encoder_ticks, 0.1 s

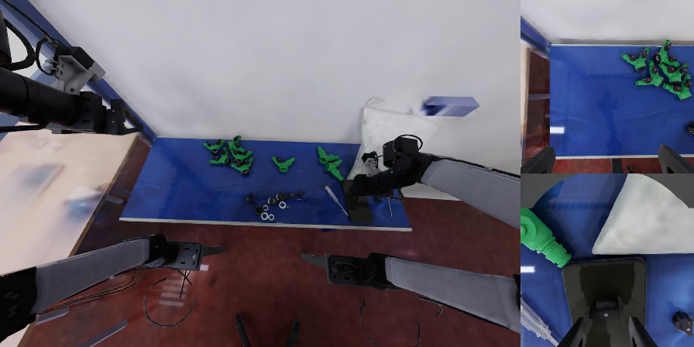R joints -9 86 47 -42 0 -8, 263 -343 38, 14 -1 -99, -1 -100 1, 41. L joints 13 76 98 -84 7 10, 273 358 313, 46 1 -89, 3 -100 1, 92. Camera 49 4 562, 44 5 -90, 8 -100 -2
1951,3029,2581,1574,2048,1956,41,2200,2916,3166,1089,2122,2164,92

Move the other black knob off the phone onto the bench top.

1946,3020,2551,1620,2035,1947,42,2200,2916,3166,1089,2122,2164,92
